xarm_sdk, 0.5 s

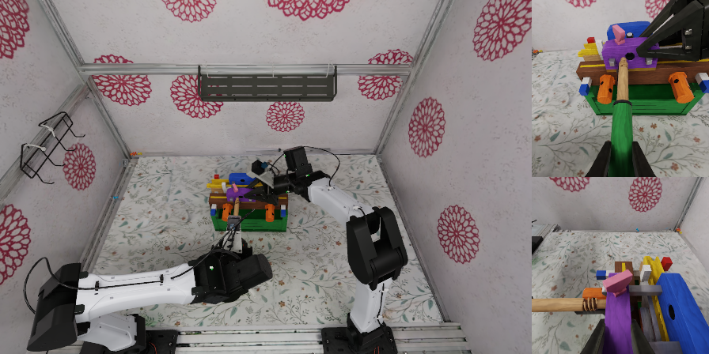R 378 1 214, 5 93 -36, 100 -4 3, 22. L 229 39 201, 90 3 -44, -2 -99 -10, 20. Camera -117 -51 881, 64 0 -77, -1 -100 -1
right.set_servo_cartesian([377.9, 1.3, 214.3, 175.5, -68.6, 91.6])
right.set_gripper_position(203)
left.set_servo_cartesian([229.0, 39.0, 201.5, -167.0, -62.9, -12.6])
left.set_gripper_position(182)

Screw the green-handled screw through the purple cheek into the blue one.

right.set_servo_cartesian([377.9, 1.4, 214.3, 175.2, -68.6, 92.0])
right.set_gripper_position(0)
left.set_servo_cartesian([228.6, 33.2, 203.6, -168.3, -63.1, -12.0])
left.set_gripper_position(0)
